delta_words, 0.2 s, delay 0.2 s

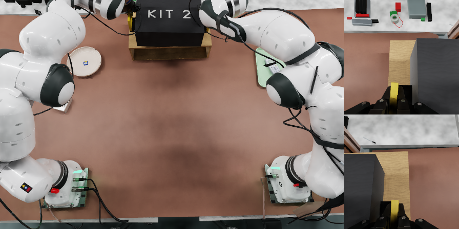R 179 819 827, -2 92 38, 100 0 4, 12. L -214 805 820, -2 91 41, 100 1 3, 11. Camera 1048, 0 94 33, 100 0 0

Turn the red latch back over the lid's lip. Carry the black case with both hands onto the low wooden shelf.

R down 1 away 41 tipaway 2 close 11 L left 2 down 15 away 32 tipaway 1 close 11
